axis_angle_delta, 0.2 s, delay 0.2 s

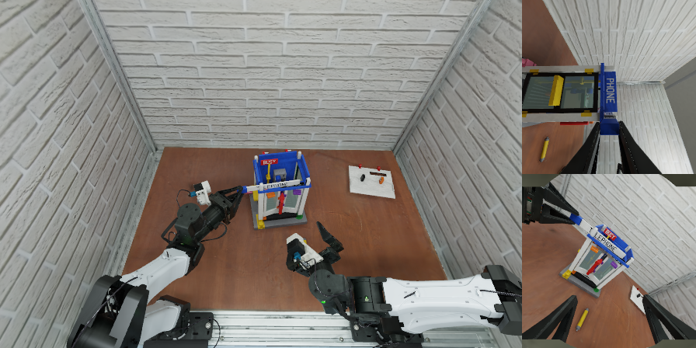R 183 -57 247, 96 23 -16, 28 -75 60, 88. L 327 135 241, 76 -64 0, -1 0 100, 21. Camera -121 68 897, 62 0 -78, 1 -100 1

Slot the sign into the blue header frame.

right position: 0.0 0.0 0.0; gripper: 8.8
left position: 0.3 -0.7 0.0; rotation: 0.00 0.58 -0.81 1.7; gripper: 1.0
